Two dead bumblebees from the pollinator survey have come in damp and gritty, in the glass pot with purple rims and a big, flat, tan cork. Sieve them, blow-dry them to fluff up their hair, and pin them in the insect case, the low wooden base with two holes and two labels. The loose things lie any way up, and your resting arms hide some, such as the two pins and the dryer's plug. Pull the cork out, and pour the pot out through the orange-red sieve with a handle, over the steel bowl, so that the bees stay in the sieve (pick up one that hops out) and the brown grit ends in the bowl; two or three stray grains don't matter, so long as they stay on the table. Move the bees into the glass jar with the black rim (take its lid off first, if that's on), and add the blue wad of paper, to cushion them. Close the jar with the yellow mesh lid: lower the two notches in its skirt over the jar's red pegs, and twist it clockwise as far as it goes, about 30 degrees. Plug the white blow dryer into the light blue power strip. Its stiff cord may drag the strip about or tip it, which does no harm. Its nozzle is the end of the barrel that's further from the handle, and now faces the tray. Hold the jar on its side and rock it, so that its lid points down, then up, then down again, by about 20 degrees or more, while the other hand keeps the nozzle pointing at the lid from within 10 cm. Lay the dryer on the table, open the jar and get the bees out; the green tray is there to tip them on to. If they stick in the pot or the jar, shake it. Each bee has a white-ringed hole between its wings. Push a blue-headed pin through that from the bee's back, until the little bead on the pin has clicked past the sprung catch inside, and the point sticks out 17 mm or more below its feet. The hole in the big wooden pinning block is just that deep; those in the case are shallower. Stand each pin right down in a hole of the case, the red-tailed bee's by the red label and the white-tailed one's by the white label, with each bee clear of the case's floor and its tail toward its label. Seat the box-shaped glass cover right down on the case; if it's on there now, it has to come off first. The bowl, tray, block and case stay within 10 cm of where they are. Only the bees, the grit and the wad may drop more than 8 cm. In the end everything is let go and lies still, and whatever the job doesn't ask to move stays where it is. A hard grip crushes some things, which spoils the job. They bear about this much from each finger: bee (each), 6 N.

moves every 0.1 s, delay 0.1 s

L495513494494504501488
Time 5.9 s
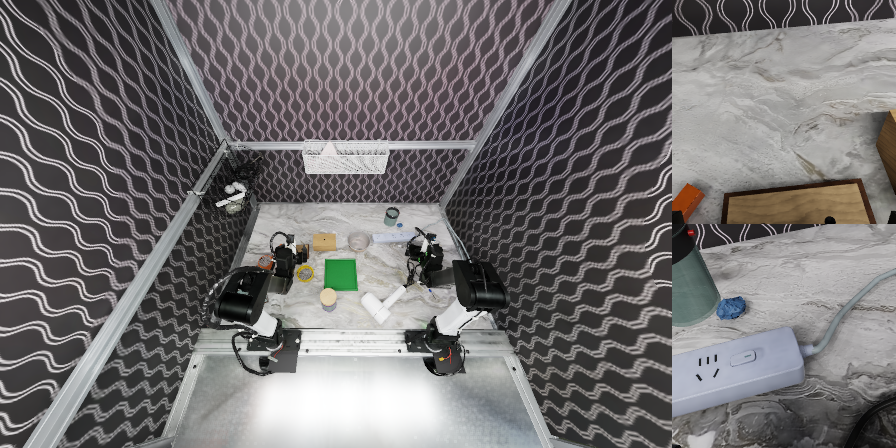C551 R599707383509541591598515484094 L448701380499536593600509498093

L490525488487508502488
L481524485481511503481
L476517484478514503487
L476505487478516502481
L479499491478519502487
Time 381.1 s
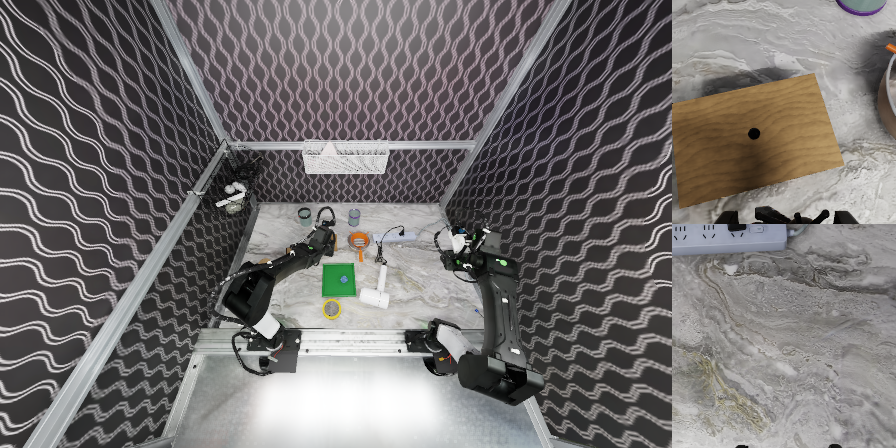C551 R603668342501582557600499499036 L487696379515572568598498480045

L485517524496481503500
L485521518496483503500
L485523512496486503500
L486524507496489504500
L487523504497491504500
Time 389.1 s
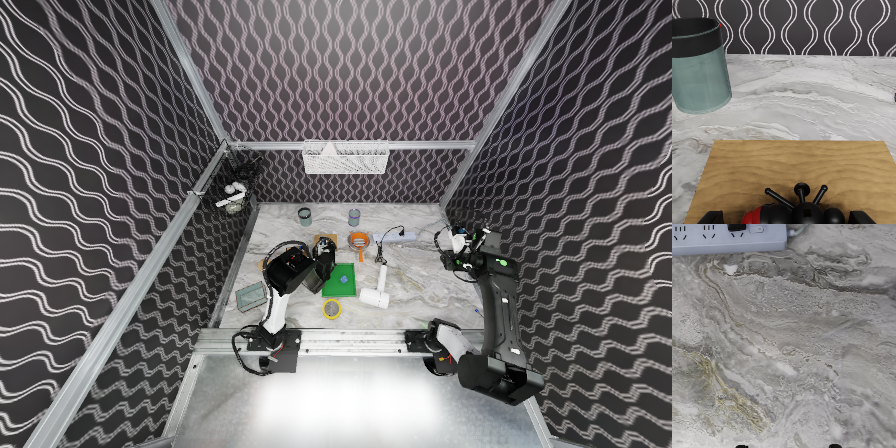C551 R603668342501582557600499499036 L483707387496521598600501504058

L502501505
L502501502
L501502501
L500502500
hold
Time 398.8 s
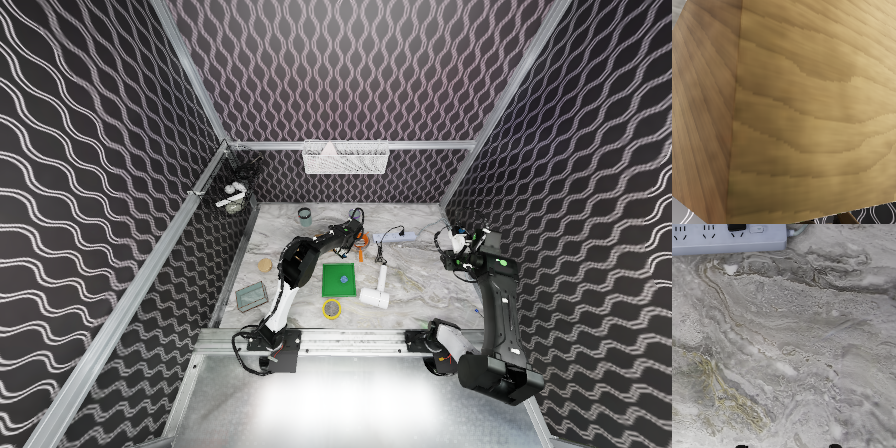C551 R603668342501582557600499499036 L485704397451560563423503437045

L494511495499500505500
L493510494498500505500
L494508494498499505500
L494507494498499505500
L494507494498499505500
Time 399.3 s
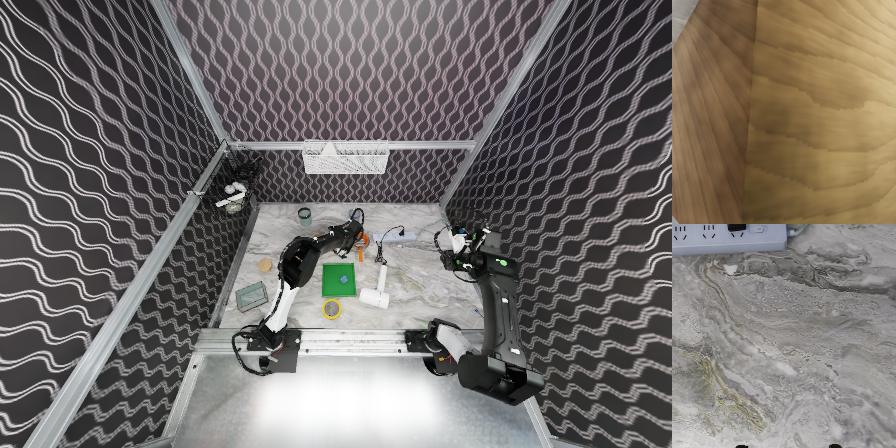C551 R603668342501582557600499499036 L486705397451559564423504437045

L494507494498499504500
L495507495498499504500
L496504497
L498502498
hold
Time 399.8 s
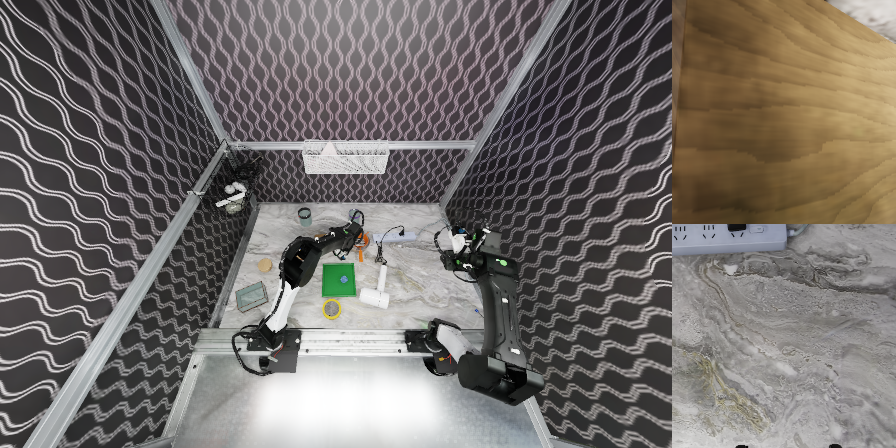C551 R603668342501582557600499499036 L484707396448558563423499436045

hold
hold
hold
R504502498500506500500
R507505497500510501500
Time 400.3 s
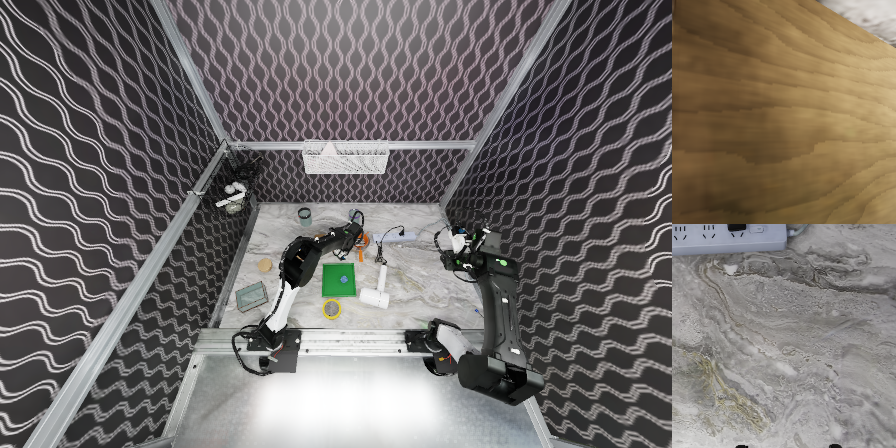C551 R603668342501582557600500499036 L484707396448558563423500436045

R509506496500513501500
R508505497500512500500
R508504498501513500500
R508505498501514500500
R507506497501515500500
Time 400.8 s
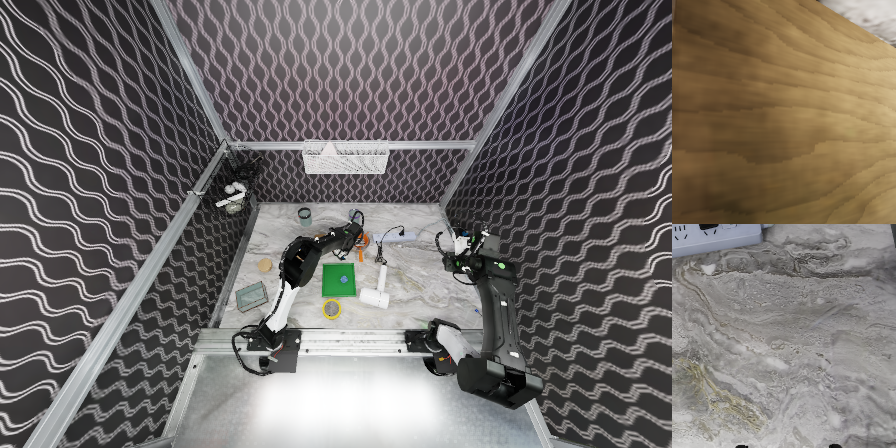C551 R606670340509583556599500484036 L484707396448558563423500436045

R507505498501514500500
R506503499501510500500
R505501501501507500500
R503500502501504499500
R502500501
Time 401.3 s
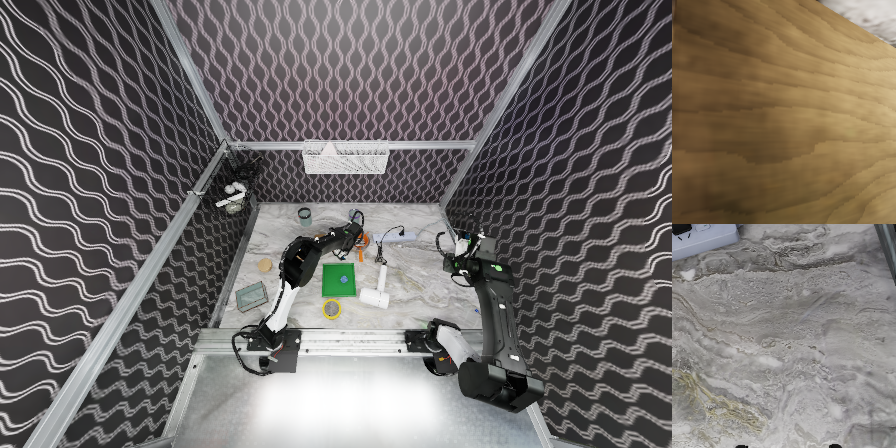C551 R607671340514583554596501474036 L484707396448558563423500436045

hold
hold
R508503498501509500500 L500500500500501499514
R515506495501516500500 L500500500500501499514
R518509492500522501500 L501500500500501499508
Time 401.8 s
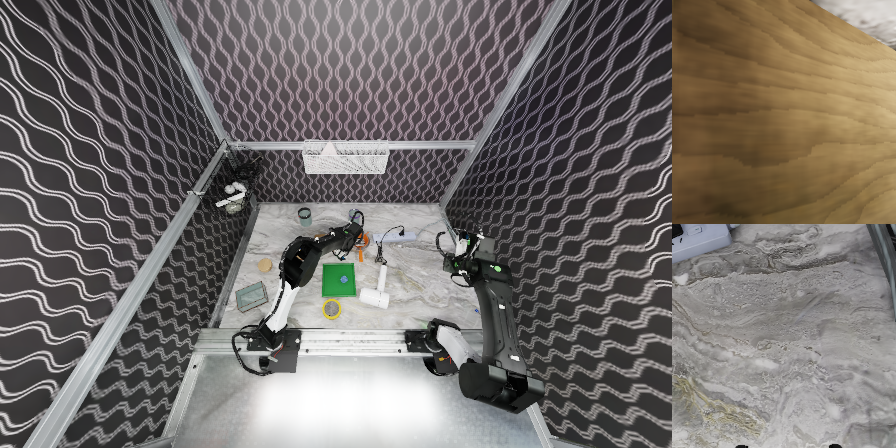C551 R608672339517582554595501469036 L484707396447558562423499436054

R518510491500526501500 L502497502
R518510491500527501500 L504492495
R518511491501529501500 L506486488
R517511491501529501495 L511479486
R517511491501529501495 L516473485
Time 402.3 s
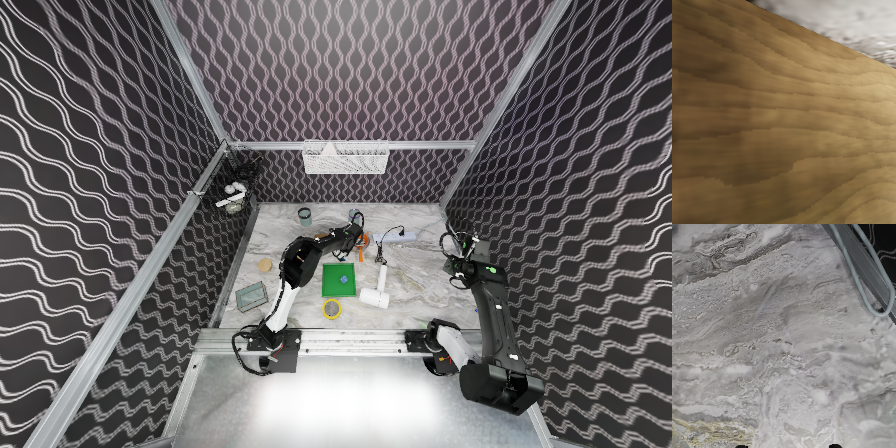C551 R613677336530583546582502442035 L484708394447558562423498436058

R517511490500529501500 L512473491
R517512490500530501500 L507474498503498497500
R517513489499530500500 L501479501504498497500
R518514488499530500500 L499481502504498497500
R518514487499530500500 L500483503504498497500
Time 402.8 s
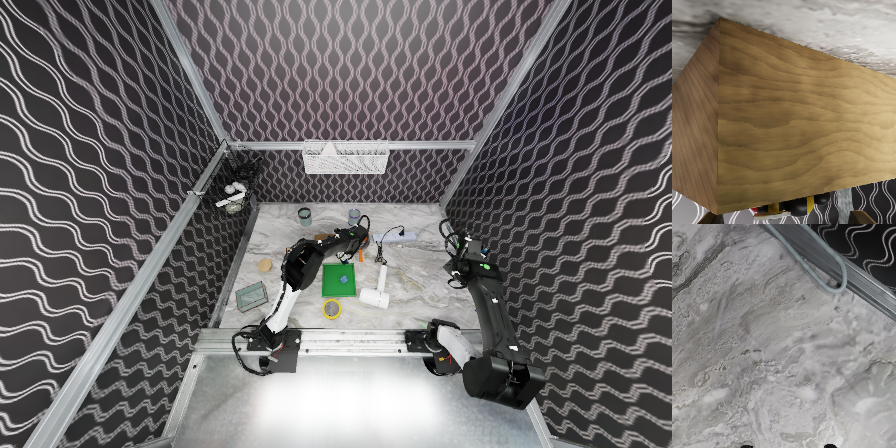C551 R618681333543584535558504418032 L489705390448559562422496438058

R517514486498530500500 L500483503504498497500
R517514485498530500500 L500483503504499497500
R516514484498530500500 L500485503504499498500
R516513483498530500500 L500490503
R517514481497530500500 L499497502
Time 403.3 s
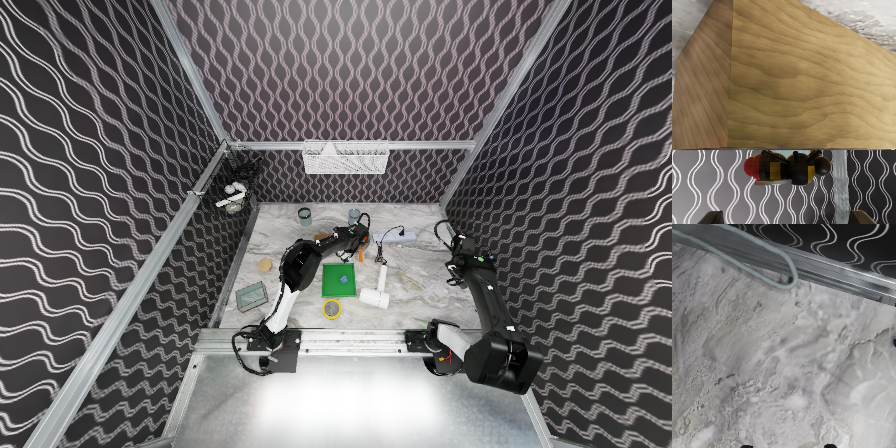C551 R623687331550585518524506403032 L489700391449559563422500437058

R517514481496530500495 L499502501
R517513481496529500495 L498503501
R516511482497529500500 L498503501
R516509483497529500500 L498503501
R516508483497529499500 L498503501
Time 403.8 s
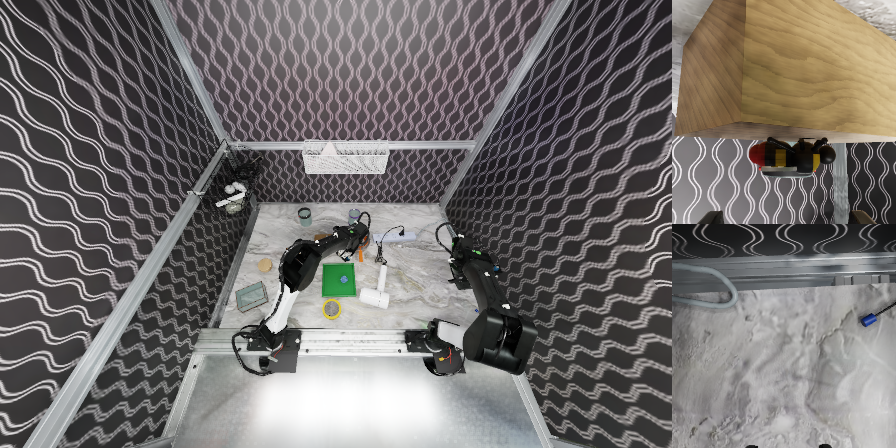C551 R628693328551586501493505400028 L489700391449559563423501437058

R516507484497529499500 L499503500
R515506484497529499500 L500504500
R515506484497528499500 L500504500
R515506483497528499500 L500504500
R514506482496528500500 L500504500
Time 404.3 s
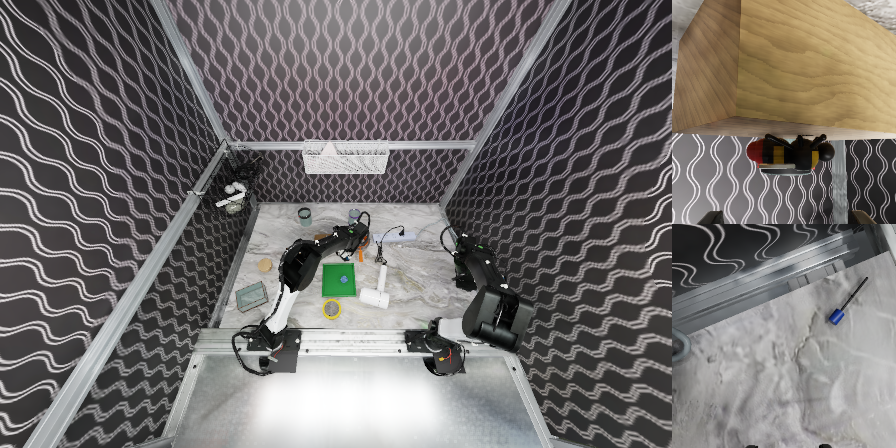C551 R633698324546587484459505409028 L489700391449558563423501437058

R513506482496528501500 L500504500
R512507483495528501500 L500504500
R510507482495526502500 L500504500
R507507483495523503500 L500503500
R504505484495520503500
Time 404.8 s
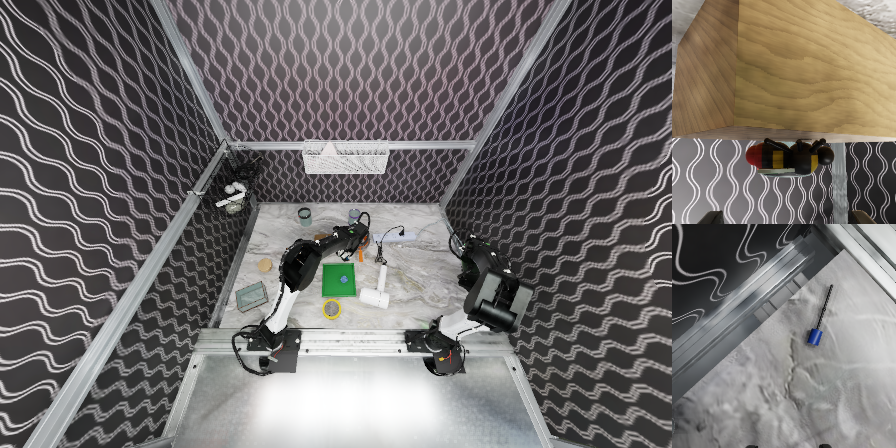C551 R639702321539587469431505428028 L489700391448558563423500437058

R500502487495513503500
R499501488495511504500
R500501487495511504500
R502502486495513505500
R502504486494514505500
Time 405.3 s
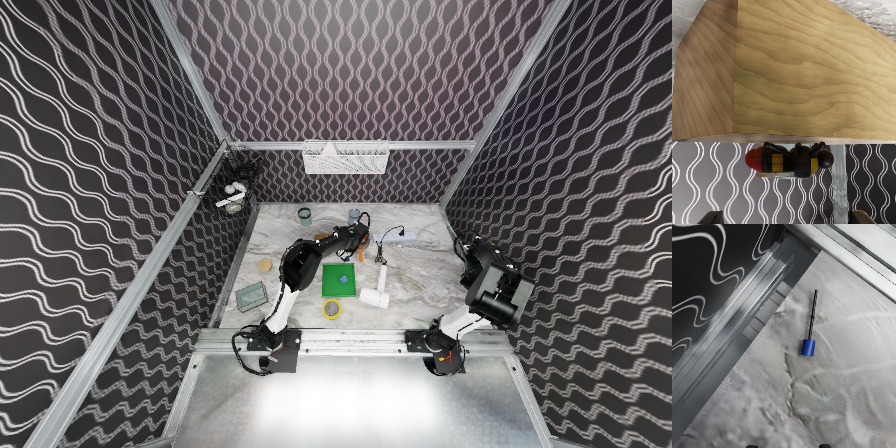C551 R641704320533587464420506441028 L489701391448558563423500437058

R499502487494511505500
R496500488494507505500
R495498488494504504500
R495497489494502504500
R495497489494501504500
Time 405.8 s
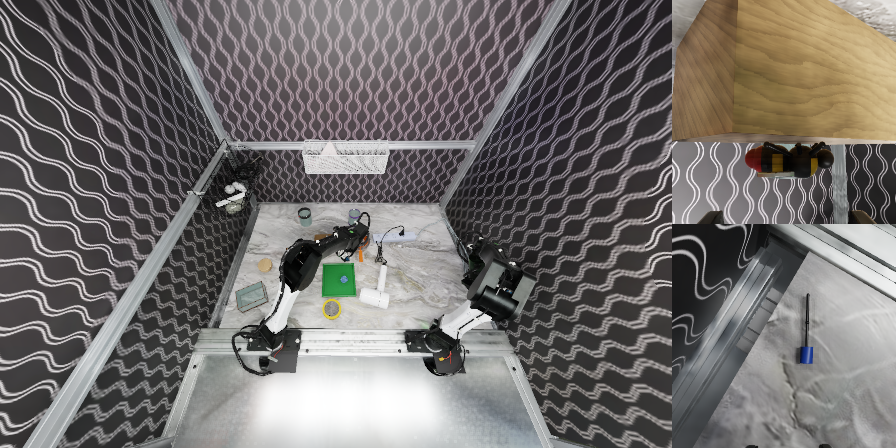C551 R643706319529588462414506449028 L489701391448558563423500437058

R495497489494501505500
R496498490494501504500
R496499492495501503500
R496500494497500502500
R498499497
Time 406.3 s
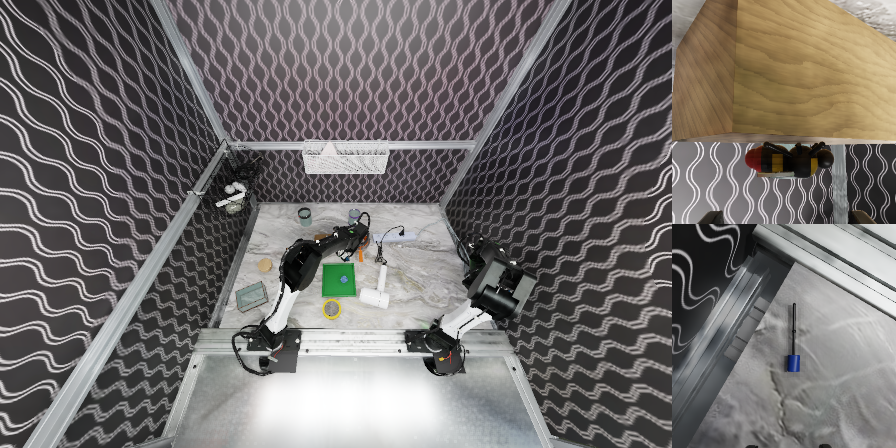C551 R642705317526587458413501450028 L489701391448558563423500437058

hold
hold
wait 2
R505509499
R509518498
R511526494
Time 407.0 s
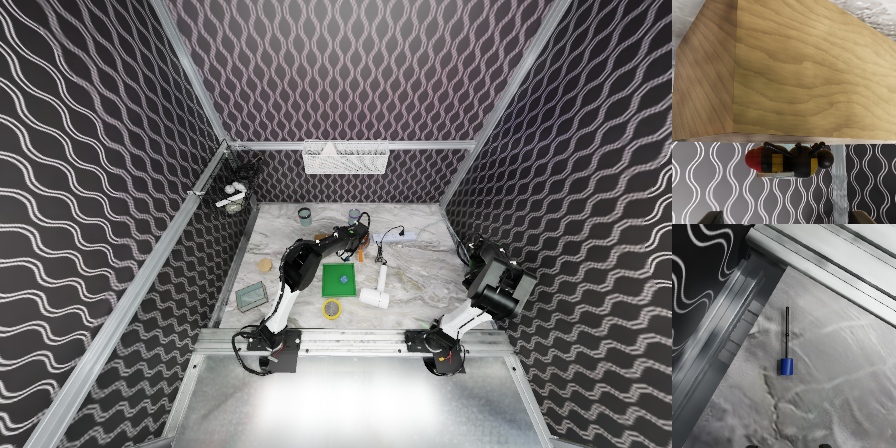C551 R642705316525587457413500451028 L489701391448558563423500437058

R509531491500500500500
R507522494
R508519496
R508518497
R506519494
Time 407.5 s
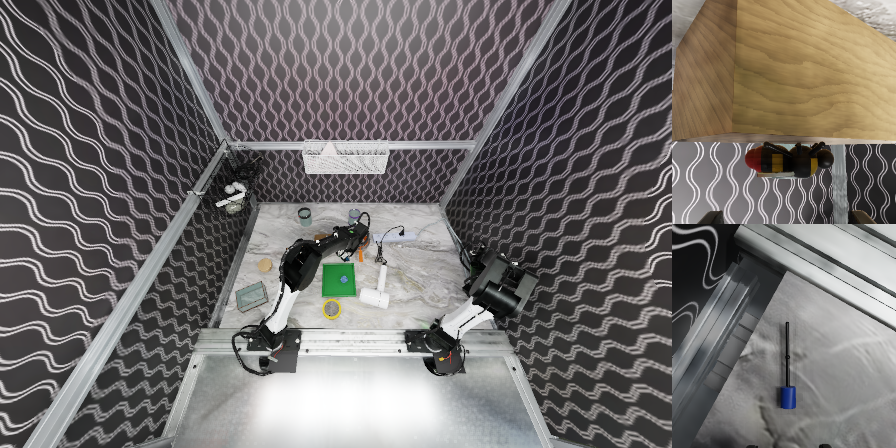C551 R644713313523587456412500452028 L489701391448558563423500437058

R505515495
R505513497
R505511497
R504512495
R504512494
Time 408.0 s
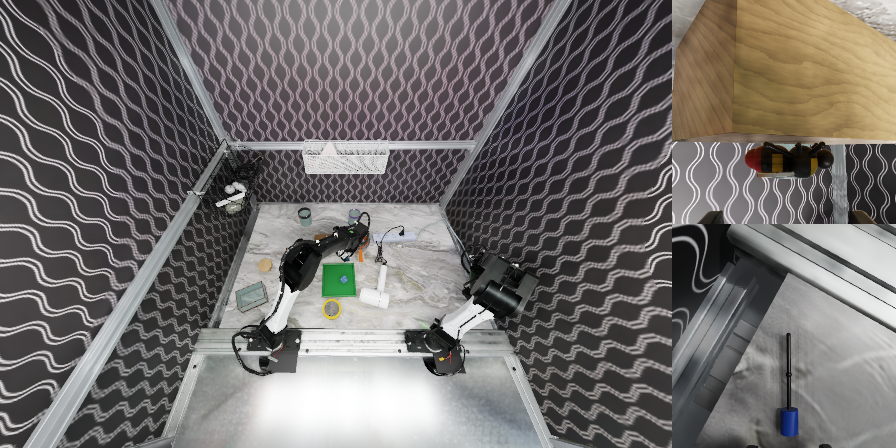C551 R645718311523587457412500452028 L489701391448558563423500437058

R504512494
R504512494
R503510496
R503507497
R503505499
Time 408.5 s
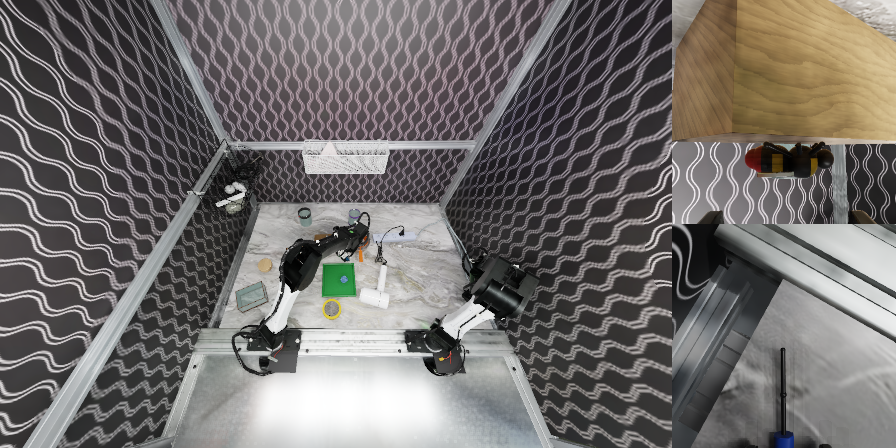C551 R645720309523587457412500452028 L489701391448558563423500437058

R502504498
R502504498
R502504498
R502503498
R502502498
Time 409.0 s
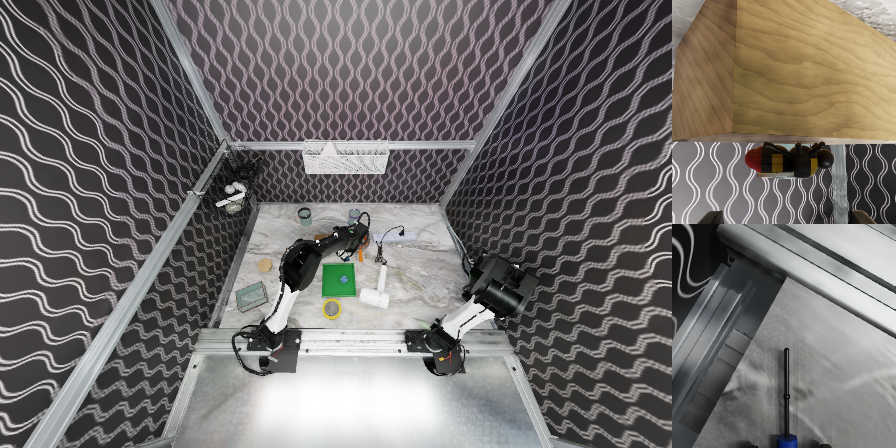C551 R645721309524587458413500451028 L489701391448558563423500437058

hold
hold
hold
hold
hold
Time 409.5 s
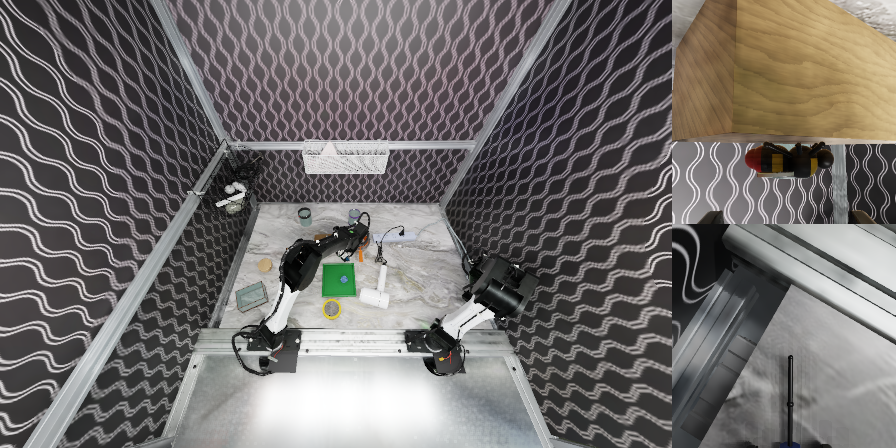C551 R646721309525587457413501451028 L489701391448558563423500437058

R499501500500501501494
R499501501500501500494
R499501501500501500488
R499501502501500500488
R499501502501500501490
R498501502501500501493
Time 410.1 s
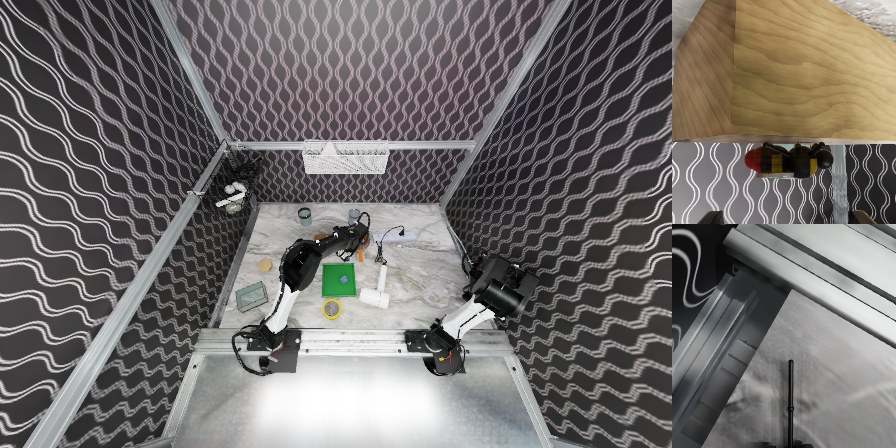C551 R646721308526586456413501451011 L488701391448558563423500437058

R497501502501500501495
R497501501501500501495
R497501501501500501495
R497501501501500501495
R497501501501500501504
R498501501
R498501500
R498500500
hold
R495486498500499501500 L493498494501495494500
R492471496500498502500 L485496488503489489500
R492471496 L486495488503489489500
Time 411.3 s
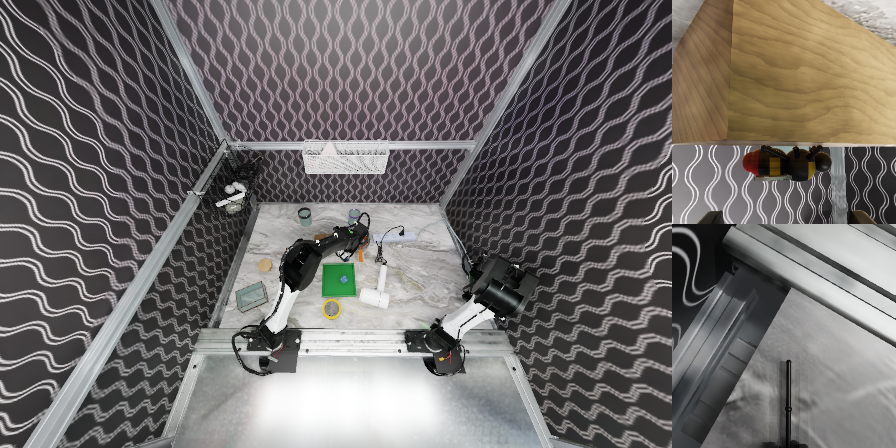C551 R646721308525587457413500451008 L488702390448558562424500435058

R495467499499491502500 L486486487506487485500
R498467503499484503500 L487479487508485481500
R498466506499477504500 L484478483509482479500
R497465507500473504500 L482478483509480478500
R495467505499471505500 L482480481509480477500
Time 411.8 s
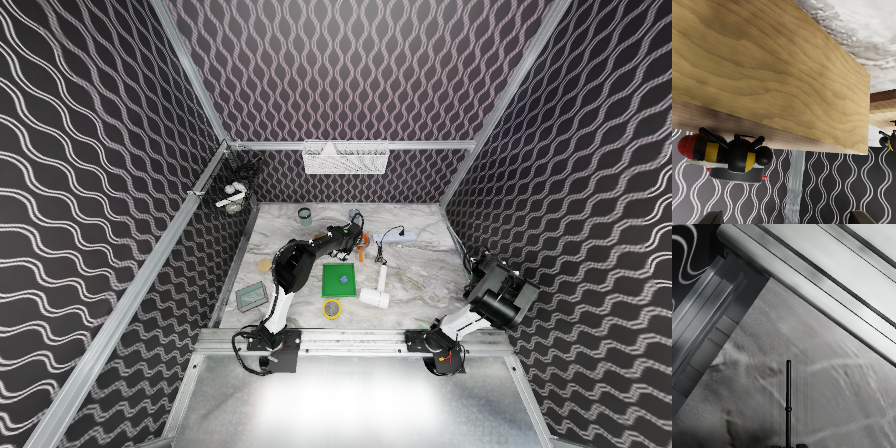C551 R641712309523590463421495438008 L480699385447564556439517423058

R493469504499471505500 L482483480508480477500
R491472503498470505500 L482483480508480477500
R489474503498470505500 L483482481509480477500
R486475503498470505500 L483483481509479477500
R484477501498470505500 L484483481508480477500
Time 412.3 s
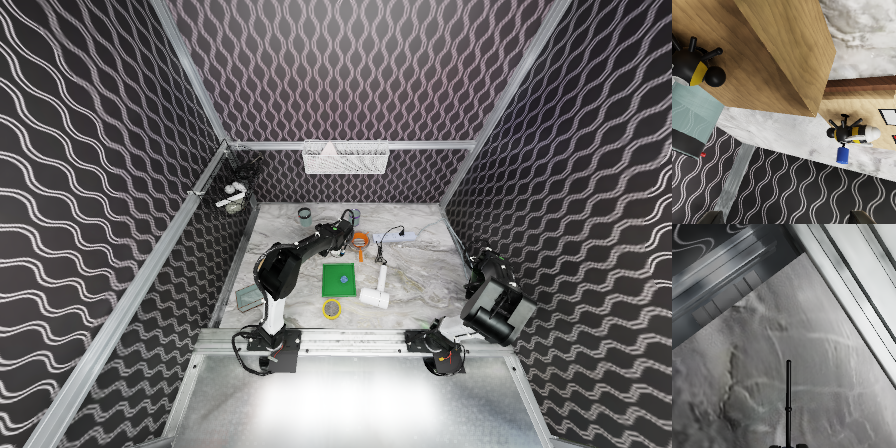C551 R636705311525593473444491418008 L472695380450570550462534414058

R482478501497470505500 L485484481508480477500
R480479501497470504500 L485484481508480477500
R477481501497470504500 L485484481508480477500
R475482501498471504500 L485484481509480477500
R473482501498471504500 L485485481509479477500
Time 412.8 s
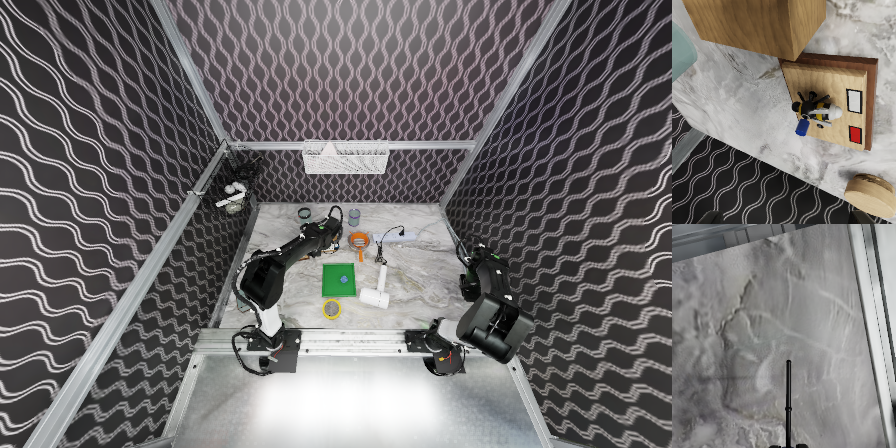C551 R627700313524596483477488403008 L464690373456577546493548412058

R472483501498472504500 L486485481508480477500
R470484502499472503500 L486485482508480477500
R469484503499472503500 L486485483508480477500
R466484504500472502500 L487486482508480477500
R465485505500473502500 L488486482509480477500
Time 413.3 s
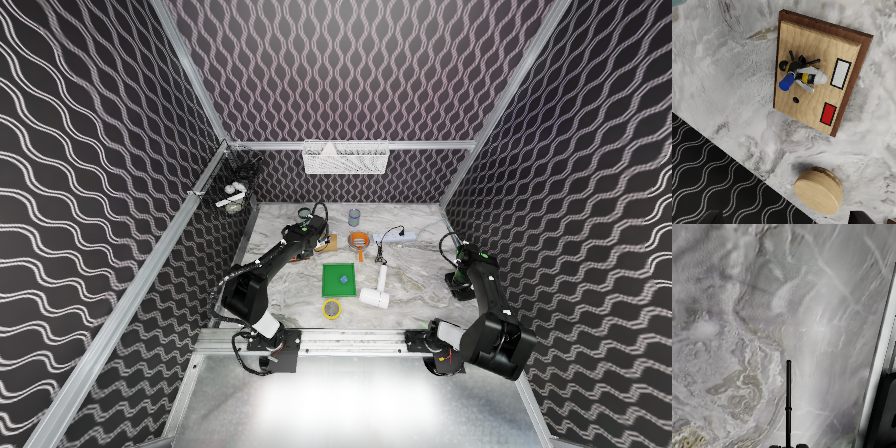C551 R613696316520598491514488402008 L456685367464583543526553419058

R463485507501474502500 L488486482508481477500
R463484509502476502500 L488486483508481477500
R476485508503484500500 L494489489507486482500
R476484510504485500500 L496490489506487483500
R473484512505485501500 L495490488506487483500
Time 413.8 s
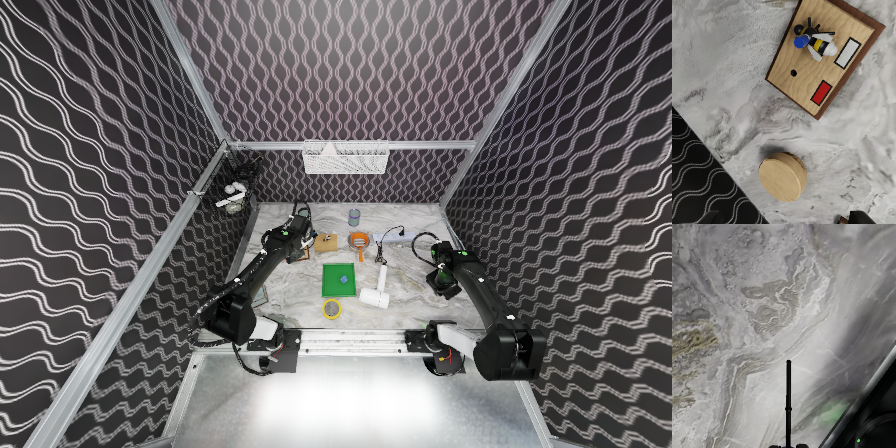C551 R596694318515599495548489413008 L449681361473586543555550434058

R476485512505486500500 L495491489506488485500
R473486513505486501500 L494488488507488484500
R470487514504485501500 L494488489507487483500
R471487514505486501500 L495489490506488484500
R469487516506485501500 L495489490506488484500
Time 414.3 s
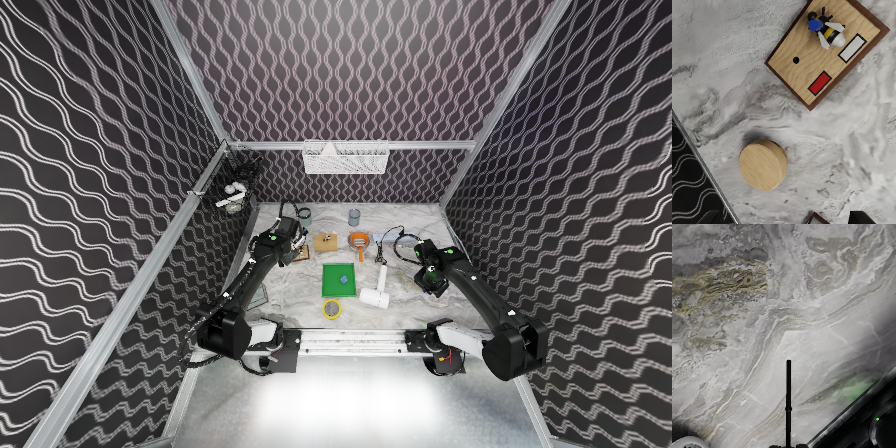C551 R584693320511599498566491425008 L444679357478587544571545446058

R466487517507485501500 L495489489507488483500
R467487518507486502500 L495490490506489484500
R464488520507485503500 L495488489507488484500
R462488520508484503500 L496487490507488483500
R465488519508485503500 L497489490506489484500
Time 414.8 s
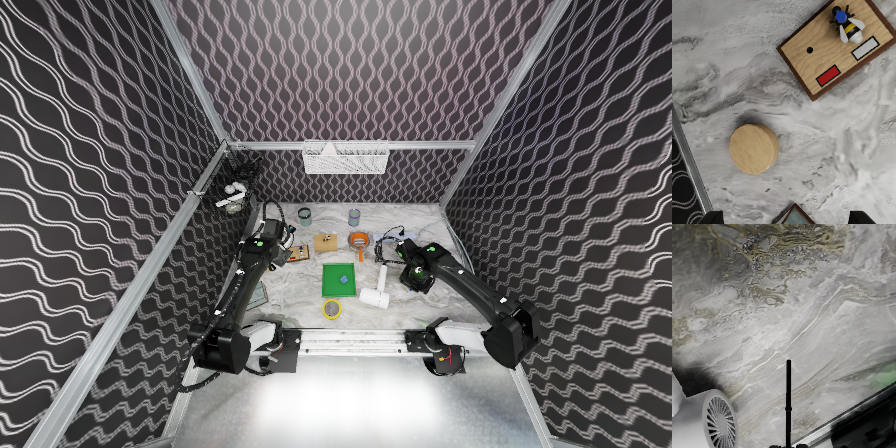C551 R571692322508600500580493441008 L439676353484587546585536461058

R463488519508484504500 L496489490507489484500
R464489519508485504500 L497489491507490484500
R463489518508484503500 L497490491506490484500
R473489517508488503500 L501490495506493488500
R478489516508489503500 L502491497505495489500
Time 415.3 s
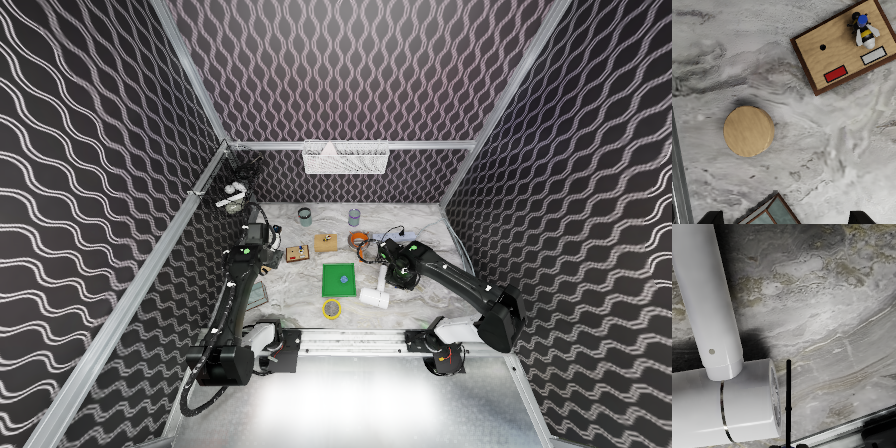C551 R557692325504600502590497457008 L434673349489586549594524477058

R481488516508490503500 L501492497505496490500
R479489515508490502500 L498492497505495490500
R481489515507491502500 L500491497505496491500
R483489514507492502500 L502491498505498492500
R485488514507493502500 L503492499505498493500
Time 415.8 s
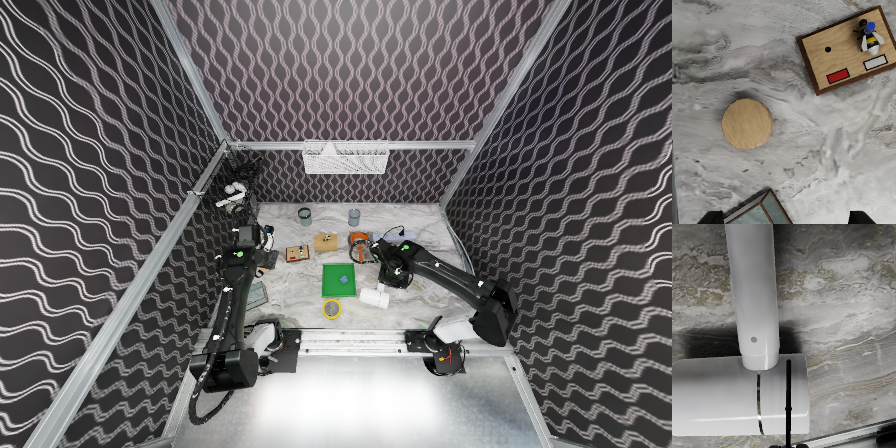C551 R551692326502600503594499466008 L431672347493586550597517485058

R486489514507493502500 L502492499505498493500
R486489514507493502500 L502491499505498494500
R486489514507493502500 L502492499505498494500
R488489513507494502500 L504493500504499495500
R491489512507496502500 L505493501504500495500
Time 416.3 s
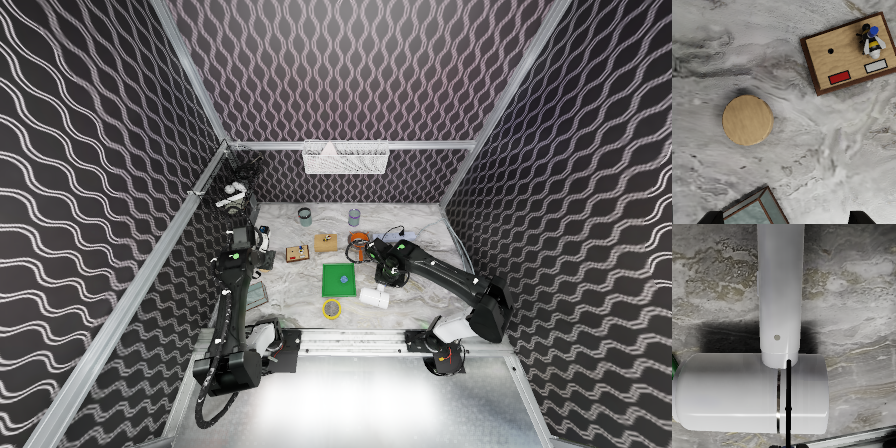C551 R547692327501600504596501472008 L429671346494586551599513489058

R494489512507497502500 L505494502504501496500
R494489511507498501500 L505493502504501496500
R495489511507498501500 L505493502504501497500
R495489511507498501500 L504494502503501498500
R497490511506498501500 L503495502503500499500
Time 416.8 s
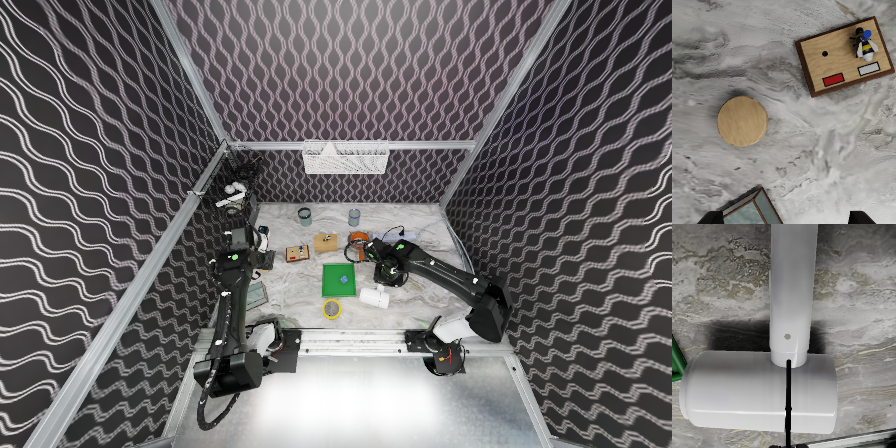C551 R546692328499600505596502473008 L430670346497585552599510489058

R499493508505499500500 L501496503
R500496505503499500500 L501497503
R501498503 L500497503
L500498503
L500498502
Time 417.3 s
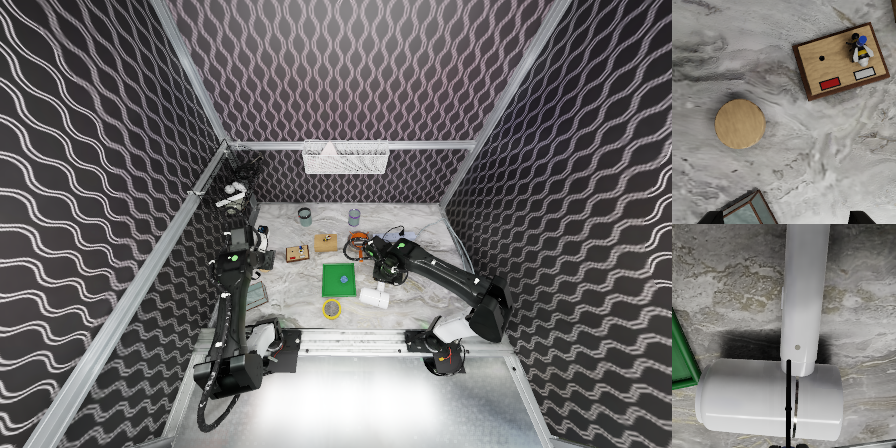C551 R545690330499600509597503475008 L431670346497584554599509490058

L500498501
hold
R485500503501495501500 L495496497502496496500
R471500506501489502500 L490494493503492492500
R462501508501485502500 L488492491504490490500
